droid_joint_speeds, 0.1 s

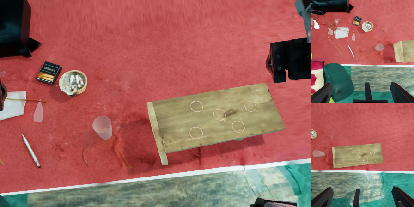R joints -13 77 100 -84 -6 -12, 278 -293 606, 48 1 -88, 2 -100 0, 92. L joints 13 77 98 -85 6 11, 275 301 593, 44 1 -90, 2 -100 0, 92. Camera -1 0 1099, 40 -4 -91, -10 -99 0

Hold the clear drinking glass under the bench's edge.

[0.00, 0.00, 0.00, 0.00, 0.00, 0.00, 0.00, -0.06, -0.17, -0.50, 0.37, 0.09, 0.17, 0.00]
